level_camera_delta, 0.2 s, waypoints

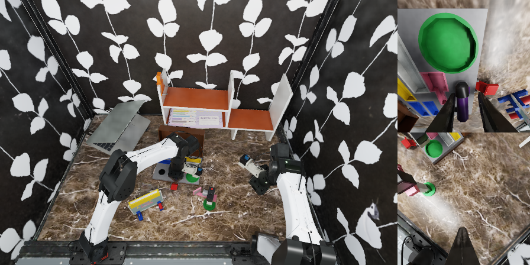R 221 730 356, -29 91 29, 71 0 70, 0. L -90 844 443, -9 100 -2, -13 -3 -99, 41. Camera 882, 1 76 65, 100 -2 0

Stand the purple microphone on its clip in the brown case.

R500500500500500500500 L503494505502500497499
